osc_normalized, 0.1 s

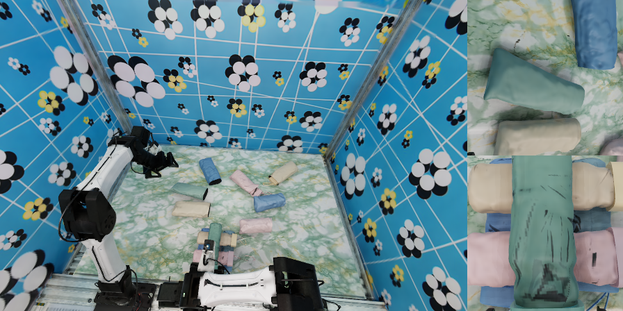R 87 12 98, 58 -3 -81, -5 -100 0, 61. L 429 243 187, 26 -41 -87, 26 -84 47, 92. Camera -75 -69 874, 67 3 -74, 7 -100 2

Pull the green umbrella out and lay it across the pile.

[0.000, 0.003, 0.000, 0.000, 0.000, 0.000, -0.36, 0.000, 0.000, 0.000, 0.000, 0.000, 0.000, -0.99]
